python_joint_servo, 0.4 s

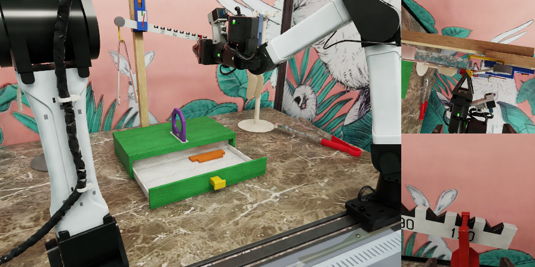R joints 29 105 71 37 22 0, 515 -86 308, 99 13 4, 13 -99 -3, 49. L joints 10 91 85 -19 62 -73, 437 231 361, 58 -80 -19, 19 -9 98, 48. Camera -320 291 410, 84 -37 -38, -40 -91 0
right.servo_j([0.512, 1.830, 1.233, 0.650, 0.377, 0.008])
right.gripper.move(0.049)
left.servo_j([0.179, 1.583, 1.491, -0.325, 1.088, -1.281])
left.gripper.move(0.048)

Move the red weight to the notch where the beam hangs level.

right.servo_j([0.510, 1.874, 1.265, 0.626, 0.376, 0.004])
right.gripper.move(0.048)
left.gripper.move(0.047)
